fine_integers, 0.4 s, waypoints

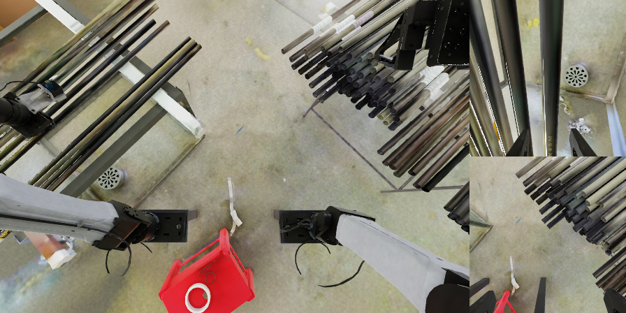R 276 -271 302, 46 1 -89, 0 -100 -1, 95. L 293 556 30, 24 27 -93, -61 -71 -36, 38. Camera 65 -10 539, 23 1 -97, 0 -100 -1
27622,-27066,30152,-30407,-12,-7489,9460,29349,55565,2955,-26213,9677,-1848,3786

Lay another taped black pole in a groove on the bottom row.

27624,-27051,30154,-30400,-18,-7489,9460,29797,56134,351,-26238,9622,-1846,3763
